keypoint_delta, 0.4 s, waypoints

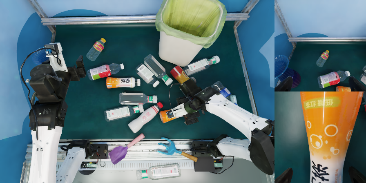R 223 835 158, -15 99 -8, -30 3 95, 90. L -263 546 309, -4 36 93, 100 0 4, 89. Camera 878, -1 95 31, 100 1 0

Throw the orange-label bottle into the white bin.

R496517502494502501495496511 L500500500505500500496500500
